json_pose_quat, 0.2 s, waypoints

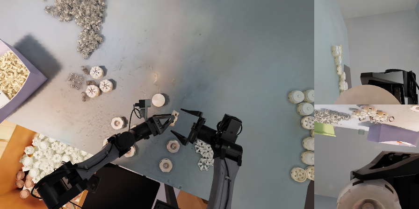R 420 -89 195, 10 94 -31, -99 5 -16, 91. L 424 -53 196, 73 -67 7, -13 -4 99, 63. Camera 383 -11 897, 9 4 -99, 36 -93 0
{"right": {"position": [0.420, -0.089, 0.195], "rotation": [0.466, -0.591, 0.555, 0.355], "gripper": 0.091}, "left": {"position": [0.424, -0.053, 0.196], "rotation": [0.652, 0.638, 0.236, 0.334], "gripper": 0.063}}

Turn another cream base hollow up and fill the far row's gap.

{"right": {"position": [0.414, -0.066, 0.204], "rotation": [0.470, -0.584, 0.550, 0.369], "gripper": 0.092}, "left": {"position": [0.420, -0.053, 0.192], "rotation": [0.651, 0.643, 0.236, 0.328], "gripper": 0.052}}
